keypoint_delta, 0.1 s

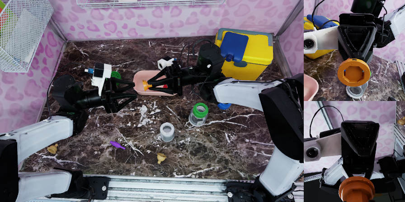R -37 471 304, -98 0 -22, 6 96 -27, 19. L -104 478 289, 98 2 20, 19 -31 -93, 59. Camera 699, -7 88 46, 100 8 0

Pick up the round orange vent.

R500500500500505499500495501 L515496506498501505499495498
